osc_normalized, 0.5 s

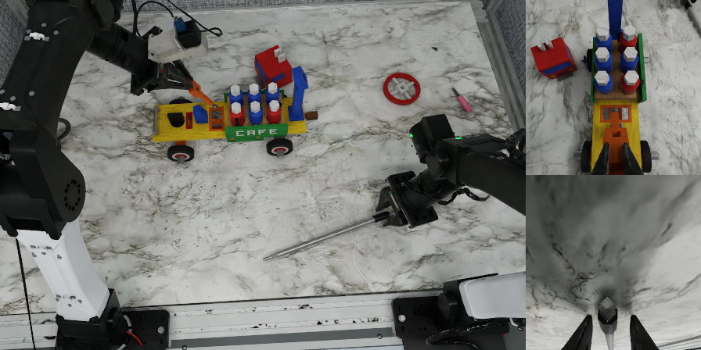R 192 -219 18, -11 36 -93, -96 -29 0, 32. L 404 150 199, 2 -64 -77, -100 -2 0, 12. Camera -24 27 790, 38 -1 -93, -5 -100 -1

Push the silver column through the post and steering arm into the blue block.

[0.000, 0.000, 0.000, 0.000, 0.000, 0.000, 0.27, 0.001, 0.002, -0.001, 0.004, -0.001, 0.001, 1.00]
